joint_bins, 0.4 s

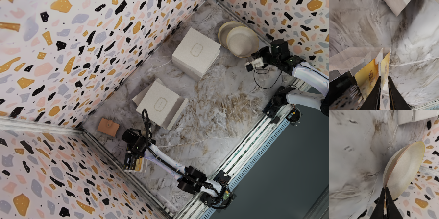R joints -23 65 32 -19 -4 -97, 272 -412 82, 60 -18 -78, 75 -20 63, 4. L joints 6 130 112 -73 -2 65, 434 355 62, -1 2 -100, -86 -52 0, 14. Camera 367 282 1164, 10 -13 -99, -79 -62 0

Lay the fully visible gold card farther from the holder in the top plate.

126 116 130 114 127 127 0 128 128 128 128 128 128 0
